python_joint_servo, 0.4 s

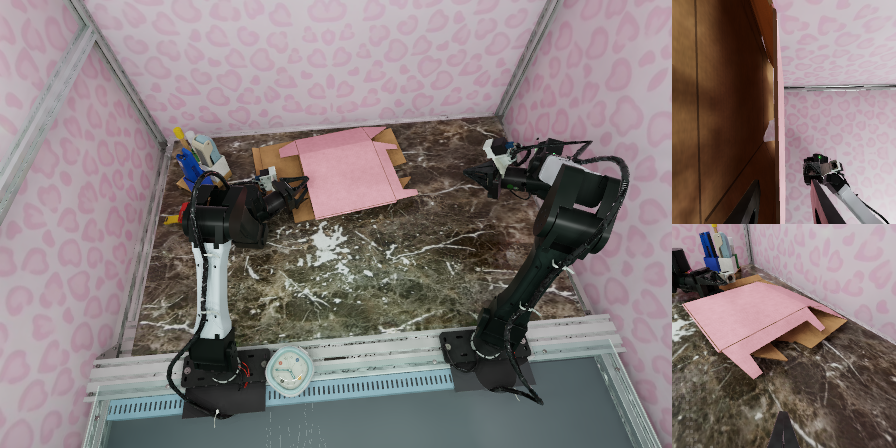R joints -28 111 73 -37 -71 -75, 410 -339 132, 52 80 -31, 84 -54 0, 0. L joints -9 139 58 81 47 -90, 480 97 54, 56 -83 0, 0 0 100, 34. Camera -164 39 869, 52 -2 -85, -8 -100 -3
right.servo_j([-0.488, 1.936, 1.283, -0.649, -1.243, -1.304])
right.gripper.move(0.000)
left.servo_j([-0.161, 2.433, 1.016, 1.421, 0.813, -1.566])
left.gripper.move(0.034)

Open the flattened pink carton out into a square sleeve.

left.servo_j([-0.173, 2.439, 1.044, 1.406, 0.782, -1.564])
left.gripper.move(0.000)
